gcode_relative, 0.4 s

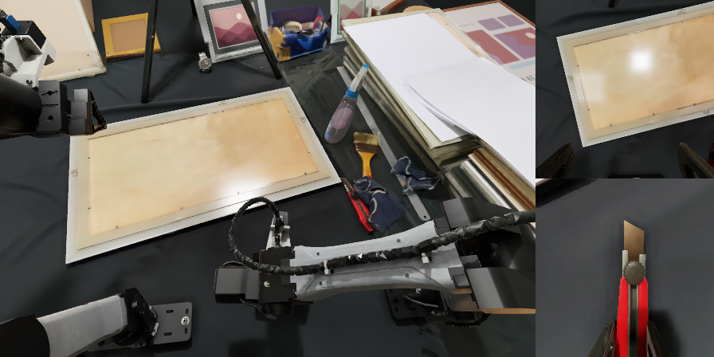R 107 25 19, 43 -9 -90, -16 -99 2, 28. L 278 353 304, 45 -1 -89, 0 -100 2, 93. Camera -17 80 624, 49 -8 -87, -9 -100 4

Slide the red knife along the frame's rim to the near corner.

T1 G91 G1 X13.2 Y-1.6 Z43.2 A0.1 B0.0 C0.9 S0.0
